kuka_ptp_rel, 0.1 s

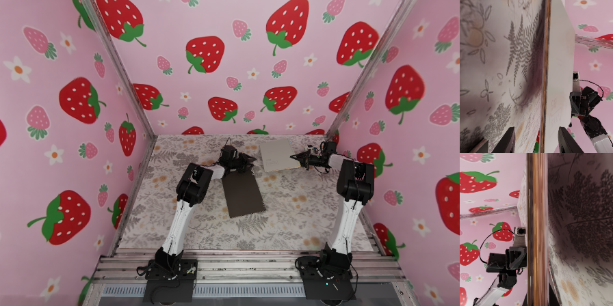R joints -14 134 92 -20 -70 36, 512 -274 77, 39 87 -29, -22 -22 -95, 9. L joints -25 142 93 23 41 -80, 505 -56 49, 33 -88 -34, 24 -26 93, 41. Camera -113 68 887, 63 0 -77, 0 -100 -1

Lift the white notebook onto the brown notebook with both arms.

R: GRIP(0.0)
L: PTP_REL {A1 -0.16, A2 0.55, A3 0.77, A4 -0.17, A5 -0.13, A6 -0.09}
L: GRIP(41.7)
